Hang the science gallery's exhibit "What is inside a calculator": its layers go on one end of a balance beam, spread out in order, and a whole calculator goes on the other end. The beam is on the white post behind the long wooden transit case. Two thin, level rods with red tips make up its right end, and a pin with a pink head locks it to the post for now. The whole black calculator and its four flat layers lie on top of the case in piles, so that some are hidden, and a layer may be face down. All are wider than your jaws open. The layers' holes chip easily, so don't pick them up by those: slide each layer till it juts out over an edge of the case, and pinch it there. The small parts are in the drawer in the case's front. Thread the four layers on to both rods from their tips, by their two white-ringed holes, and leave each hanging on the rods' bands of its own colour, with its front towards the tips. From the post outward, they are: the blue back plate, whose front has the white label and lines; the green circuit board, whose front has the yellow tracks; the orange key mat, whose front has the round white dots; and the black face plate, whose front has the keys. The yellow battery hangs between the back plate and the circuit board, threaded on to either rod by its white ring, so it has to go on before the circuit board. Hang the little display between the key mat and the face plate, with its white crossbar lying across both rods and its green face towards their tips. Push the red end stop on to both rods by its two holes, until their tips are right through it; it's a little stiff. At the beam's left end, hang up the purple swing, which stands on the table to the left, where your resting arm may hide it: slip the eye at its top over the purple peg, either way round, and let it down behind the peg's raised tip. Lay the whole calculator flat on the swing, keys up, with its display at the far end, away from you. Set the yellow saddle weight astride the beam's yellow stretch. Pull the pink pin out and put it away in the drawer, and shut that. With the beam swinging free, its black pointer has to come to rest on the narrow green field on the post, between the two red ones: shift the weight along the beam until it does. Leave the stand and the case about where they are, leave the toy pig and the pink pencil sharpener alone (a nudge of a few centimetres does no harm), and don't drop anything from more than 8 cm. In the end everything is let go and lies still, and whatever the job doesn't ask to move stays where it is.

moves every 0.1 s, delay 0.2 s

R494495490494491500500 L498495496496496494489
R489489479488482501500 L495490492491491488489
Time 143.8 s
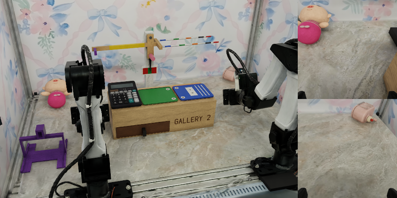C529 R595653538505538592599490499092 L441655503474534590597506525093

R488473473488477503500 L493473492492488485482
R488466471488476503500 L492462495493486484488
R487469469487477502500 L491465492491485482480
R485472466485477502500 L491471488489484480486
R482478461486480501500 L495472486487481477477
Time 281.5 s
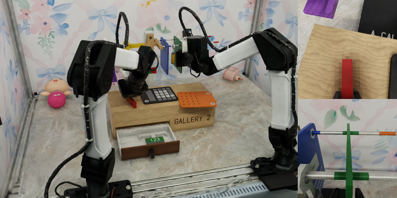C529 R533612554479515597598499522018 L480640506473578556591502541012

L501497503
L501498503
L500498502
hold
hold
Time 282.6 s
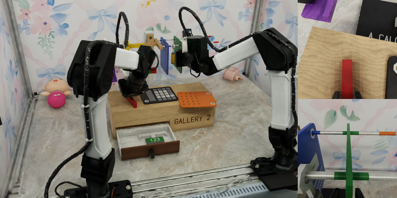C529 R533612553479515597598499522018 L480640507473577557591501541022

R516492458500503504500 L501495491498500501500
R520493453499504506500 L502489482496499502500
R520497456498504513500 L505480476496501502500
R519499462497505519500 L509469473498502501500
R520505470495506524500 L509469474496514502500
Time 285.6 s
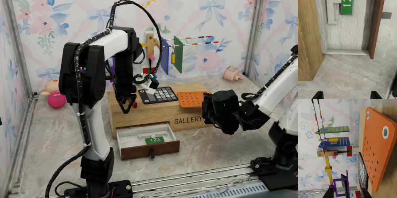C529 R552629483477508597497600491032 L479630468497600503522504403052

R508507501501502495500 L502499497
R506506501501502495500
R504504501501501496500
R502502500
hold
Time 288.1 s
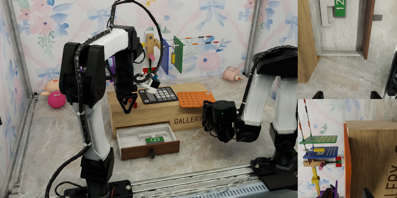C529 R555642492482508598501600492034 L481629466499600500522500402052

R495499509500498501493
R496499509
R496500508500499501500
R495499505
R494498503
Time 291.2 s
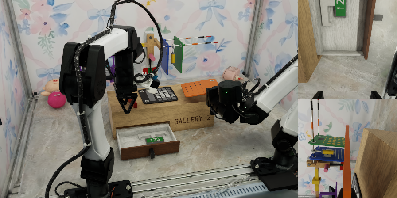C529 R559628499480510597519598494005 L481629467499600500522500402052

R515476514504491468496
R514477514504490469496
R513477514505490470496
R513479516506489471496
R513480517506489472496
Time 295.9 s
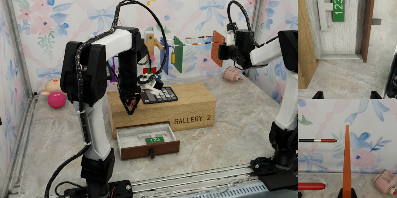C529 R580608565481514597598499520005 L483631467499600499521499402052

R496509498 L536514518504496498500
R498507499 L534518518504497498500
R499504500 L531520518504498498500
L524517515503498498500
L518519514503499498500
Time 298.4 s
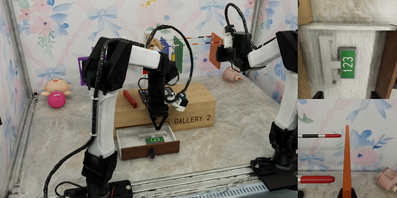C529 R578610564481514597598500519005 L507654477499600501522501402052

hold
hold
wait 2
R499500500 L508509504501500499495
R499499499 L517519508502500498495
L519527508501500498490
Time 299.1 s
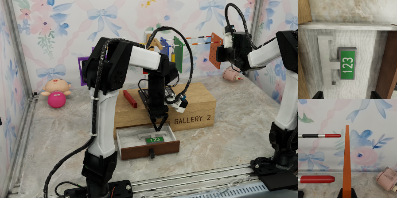C529 R578610564481514597598500519005 L507654477499600501522501402051

L517529507501500499493
R498499499 L511526506502500499493
R497500499 L507522504
R497500499 L504515504
R496499499 L503513504501500499500
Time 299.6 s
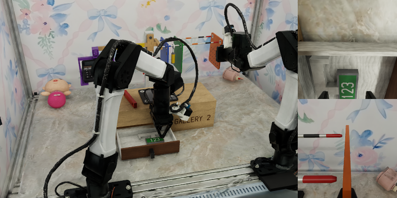C529 R577610564481514597598500519005 L511665478499600501521501402040

R496500499 L502511504
R496500499 L501510502
R496499499 L500509500
R496500500 L499508500499500500500
R495499500 L499508500
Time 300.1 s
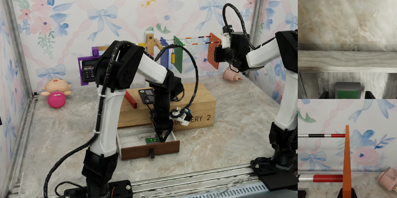C529 R575610563481514597598500519005 L511670478499600501521501402039

R494500499 L499506500
R493501499 L499503500
R491501499
R490502498
R490502498
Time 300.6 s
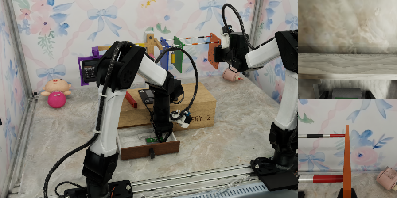C529 R575610563484514598599500517005 L511672478499600501521501402039

R490502498499497499496
R490502498499496499496
R490502498499496499496
R490502498499496500496
R490502498499496500496
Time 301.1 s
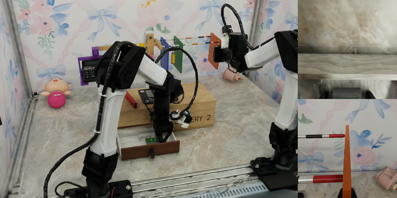C529 R575610563485514598599500515005 L511672478499600501521501402039

R490502498499496500496
R490502498499496499496
R491501498499496499496
R492501498499496499496
R492501498499496500496
R492501498499496499496
R493501498499497500496
R493501498499497500496
R501501500
R509501503
R510500503
R510500503500503499496
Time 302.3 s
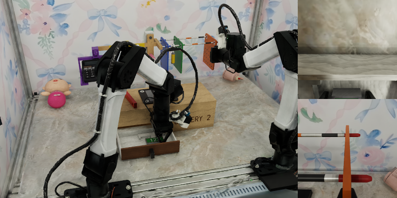C529 R570611562479514597598500521005 L511672478499600501521501402039

R510500503500504499496
R508500502500503499496
R504501501500504500496 L500500500500499500461
R501501500500504500496 L501500500500499500461
R497501500500504500496 L500500500500499500472
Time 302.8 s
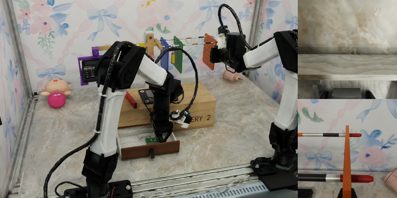C529 R570611562478514597598500522005 L511672478499600501521501402034

R496501500500504500496 L500500500500500500471
R493502499500504500514 L498492496498500502471
R491502498500503500500 L496484492497500503490
R481502497 L495470491496500503490
R476500496500503501491 L496458492497499502490
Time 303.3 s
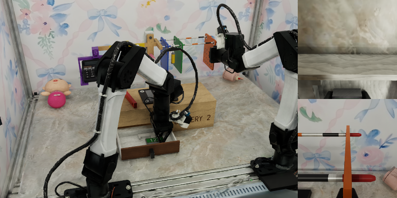C529 R569611561480515597598499520012 L511672477499600500521500402029

R470499496501503502490 L498446489
R468497495501502502495 L499439483499497500490
R470497495501502502500 L499432479498491500490
R474498496501502502500 L501430477496485499490
R482498498501503502500 L501430481494474497490
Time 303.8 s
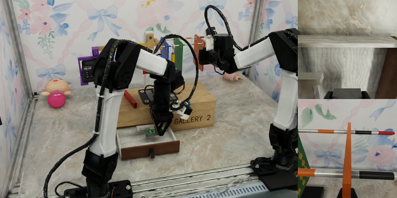C529 R556612558478516596597498523006 L511659476497600497523497403029

R487498499501503503500 L500430485493466495490
R491498500501503503500 L497439491492459494490
R492498500501503503500 L495449496492454492490
R494498501501502503500 L491465497491457493490
R496498501501502502500 L492475497492462494490
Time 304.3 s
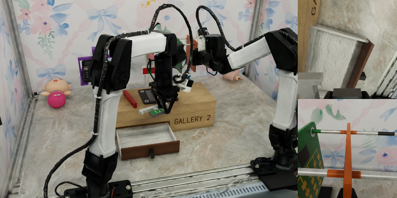C529 R549612557477516596597498524005 L514635475506600494553491415029

R499498502501502502500 L495478498493464494490
R499498502501502502500 L497477500494464493490
R499498502501502502500 L496476502494462492490
R499498502501502502500 L495476503494460492490
R499498502501502502513 L494475504494458491490
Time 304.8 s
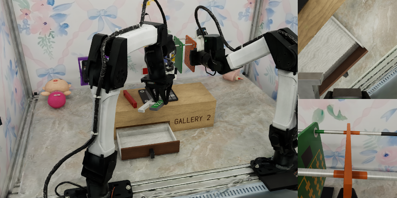C529 R548612556477516596597498524005 L511630477516598489585480450030

R500498501501502502513 L494474504495457491490
R501497501501502502508 L495474505495458491490
R502495501 L496476506496459491490
R502495501 L497479507495460491490
R501496500 L497482508496462491490
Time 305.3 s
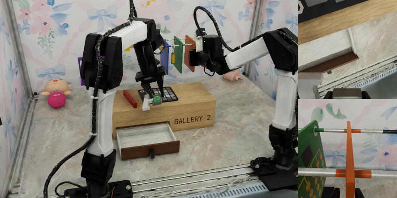C529 R547612557478516596597499522018 L508626479528596490596472500030

R500497500 L498483510496461491490
L499484512497461491490
L502485518496454489490
L503487524495448487490
L506492522494451489490
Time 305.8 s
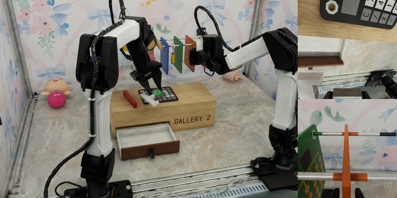C529 R548611557479515597598500521018 L506623484537593499583468546030

L508496520494457491490
L507494513497471493490
L504492508500482495490
L502490504503491497490
L502490502504495498490
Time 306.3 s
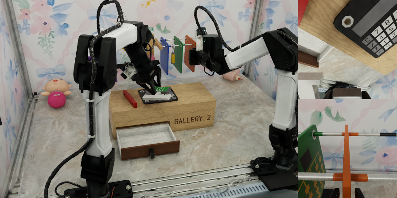C529 R548611557479515597598500521018 L508625490542590509547470583030

L501489500504497499490
L501489500504498499490
L501489499504499500490
L500493500503500500490
L500497500
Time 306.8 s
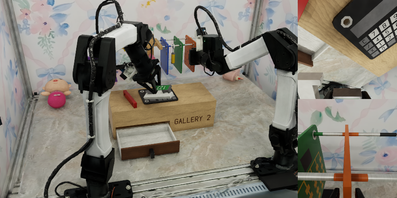C529 R548611557479515597598500522018 L508624491543590512542469585029

hold
hold
hold
hold
R503499492
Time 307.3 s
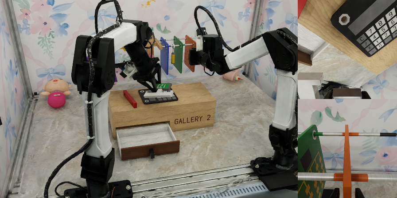C529 R548611557479515597598500522018 L508622490543589514541467585030

R506499484
R509499476
R512499471499502499500
R513497463500501498500
R514497455500500496500
R512497453505495488500
R509494457510491482500
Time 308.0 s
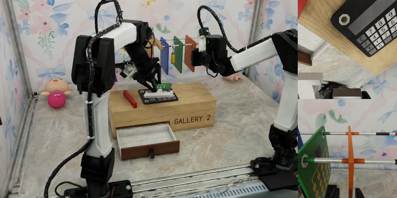C529 R549608547477513597597500523018 L508622490543589514541467585030

R506496464515487475500
R503496467518483471500
R499497465521480468500
R496497463523479466500
R493500461524479466500
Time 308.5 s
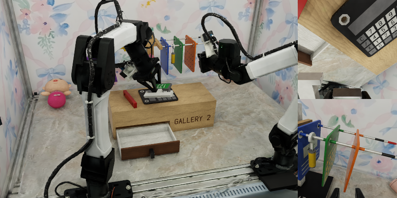C529 R552605531467506594591475534018 L508622490543589514541467585030

R491504460524479466500
R490511459523480466500
R489517459521480466500
R487523457521480466500
R486530455520480465500
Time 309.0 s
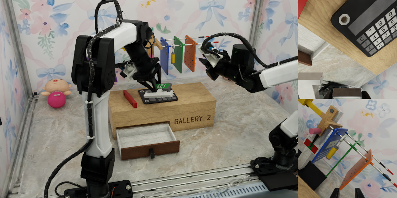C529 R551604517445497584564435540018 L508622490543589514541467585030

R486536454519480464500
R486539455518481463500
R487539455519481463500
R489541456519481463500
R490542456519481463500
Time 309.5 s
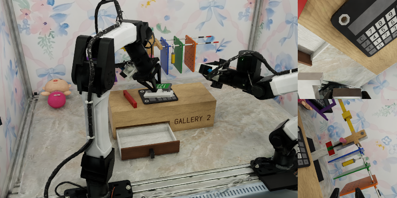C529 R546609501426501568526408529018 L508622490543589514541467585030

R491541457519481463500
R489538460520481464500
R487533466521481466500
R481525484519483471516
R475518499516485474516
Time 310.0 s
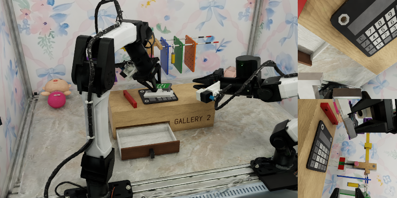C529 R541617485415515551488401508018 L508622491543589514542467585030

R481515504511489482508
R491514501506493488500
R502510497503496494500
R503505497501497497500
R503505498500498498500
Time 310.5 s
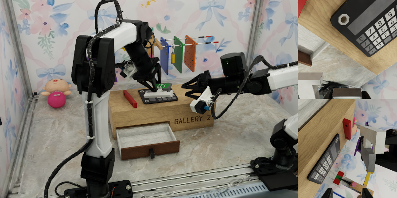C529 R533622482414530540461409486034 L508622491543589514542467585030

R503504498
R503504499
R502504499
R502504499
R501504500
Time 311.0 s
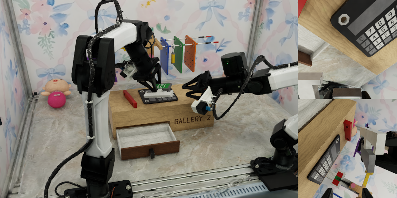C529 R534622482413531539461410484034 L508622491543589514542467585030

R501503500
R501503500
R501503500
R501503500
R501503500
R500502500
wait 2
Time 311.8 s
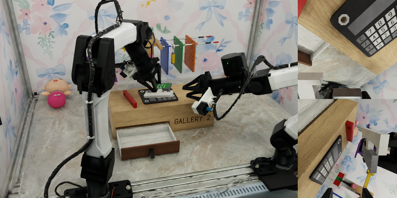C529 R534623482413532538460410484034 L508622491543589514542467585030

hold
R492495500
R483489499499502499500
R475482499499501500500
R470473499
R472475503501501504500
R475483505500501504500
R481490505500502503500
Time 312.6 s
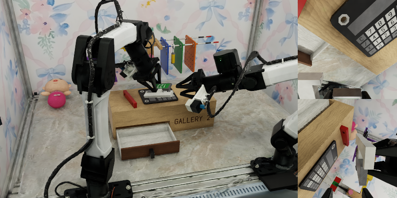C529 R527620481413533537459410484034 L508622491543589514542467585030

R483490506501502503500
R483487505502501505500
R484487507502501505500
R484487506502501505500
R486486505501501505500 L503499498
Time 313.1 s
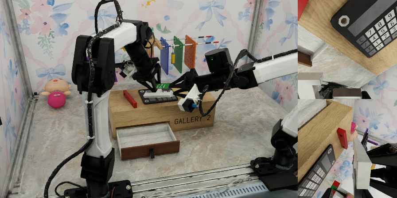C529 R522621482414535537457411485034 L508623491542590515541467585030

R486487505501501505490 L505498497
R486488505501501504490 L507497496499502497490
R485491506501501503495 L507497496499502497490
R486493505 L508497496499502497490
R488492504501501503500 L509496495499503496490
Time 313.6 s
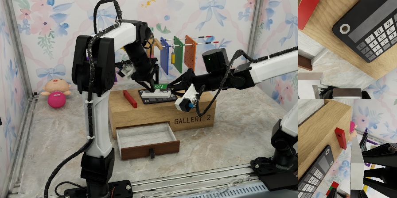C529 R520621483414534537458411485025 L506623492539591516541467585030

R490491503501501503500 L511496494499503495490
R490490503501501503500 L511495494499503495490
R490491503501500504500 L511495494499503495490
R490490503501500504500 L511495494499503495490
R490491503501500503500 L511495494499503495490
R490491503501501503500 L511495494499503495490
R490491503501501503500 L511495494499503495490
R490491503501501503500 L511495494499503495490
R490490503501500504500 L511495494499503495490
R490490503501500504500 L511495494499503495490
R490490503501500503500 L511495494499503495490
R490490503501501503500 L511495494499503495490
R495490501 L511495494499503495490
R500490499500501502500 L511495494499503495490
R499490499 L511495494499503495490
R502489497500500502508 L511495494499503495490
R503490497500500502508 L509496494499502496490
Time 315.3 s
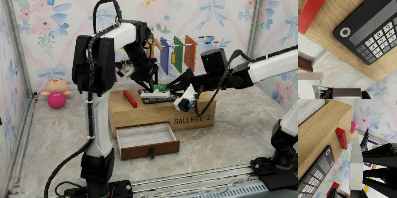C529 R520622483414535538457411486025 L505624492538591516541468585030

R504489497501501503505 L507497495499502497490
R505485496501500504505 L504497496
R505483496502500505500 L501498497
R503485497501500505500 L498499499
R501490498501500503500 L485502507502495505490
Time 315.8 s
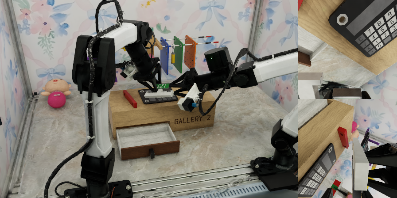C529 R523620482415536538457411486035 L510622490545588513543466584030

R500496498 L480504510503494507490
R499499499 L481504510503494507490
R499499499 L485503508503496507490
R499499499 L489503505503497506490
R499498499 L493502503502498504490
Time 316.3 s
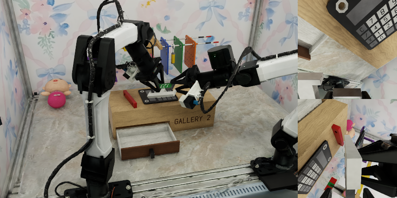C529 R523617482414533538459410485036 L511622490547588511542466584030

R499498499 L496501502501499503490
R499498499 L498502501
L499502500
hold
hold
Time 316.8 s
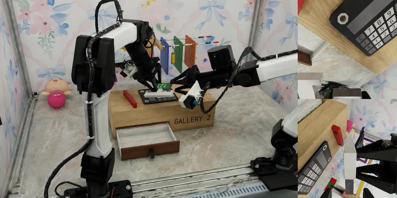C529 R523617481413533538459410485036 L508622491542589515542466584030

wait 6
R495499501501501502500
R490499501502503502500
R490500501502502502500
R491505505
R493504509
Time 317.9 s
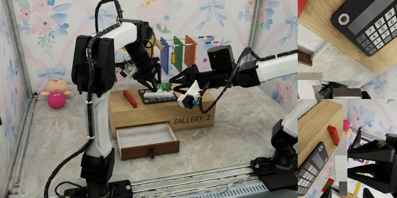C529 R522616481413531538461409484036 L508622490542590514542467584030

R492505509500502500500
R492505508500502499494
R492504508500502499494
R492502508
R492499508
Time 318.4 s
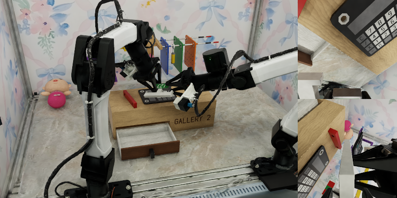C529 R519619481413531539460410484033 L508622490542589514542467584030

R494496506
R495494506
R496494505
R497495505
R497496505
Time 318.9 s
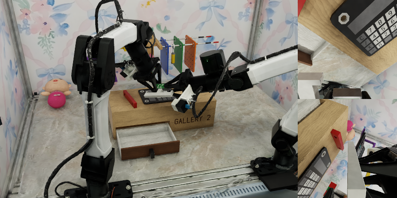C529 R518621482414532539459410484031 L508622490543589514542467584030

R497496505
R497496504
R499498503
R500499502
hold
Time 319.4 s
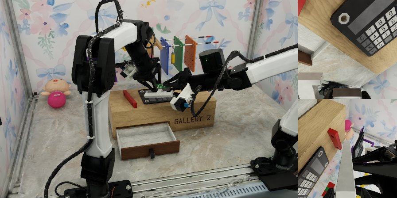C529 R517620483414531539460410484031 L508622490543589514542467584030

hold
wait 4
R500501500499500499470
R500501500499500499470
R500501500499500499489
R500499499500500500492
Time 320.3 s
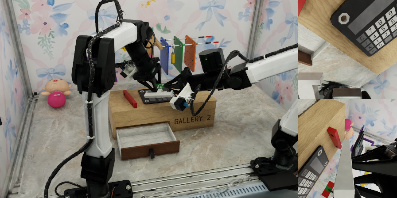C529 R517619483414531540460410484012 L508622490543589514542467584030

R500499499500500500492
R500499499500500500492
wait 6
L500501501500500500514
L500501501501500500510
L500501501501500500509
hold
R499497500 L492491494498500501500
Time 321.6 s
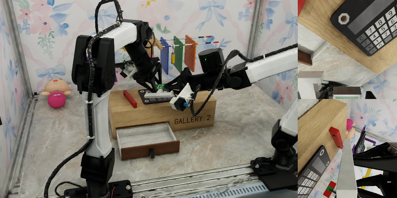C529 R517620483415533540459410485010 L508622490543589514542467584040

R499497500 L484481487496501502500
R499497500 L481471487497501501500
R499497501 L481466491
R511493496499500503492 L486475493498501500500
R522489491497501504492 L491484496
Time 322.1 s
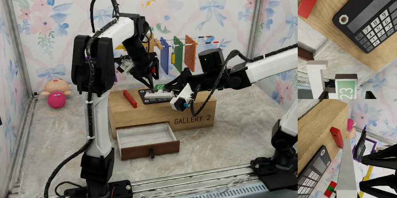C529 R517620483415533540458410486010 L505616490542589515542466584040

R532481496492504516492 L494493499497501500500
R536481503487507525492 L496496503
R538492513482509530492 L497497506499498501500
R537494518479510533492 L498498509500496502500
R537492519479510535492 L500503514500492504492
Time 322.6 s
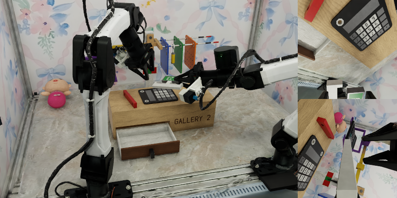C529 R525612483413522543471405490010 L501610491542590516541466584040

R537487518480510536492 L502507519501489505492
R537486517482508536492 L504511523502487507490
R537488518483508535492 L507512524503486507494
R538490519484507533492 L507512525503486507491
R538491520484506532492 L506512525503485507494
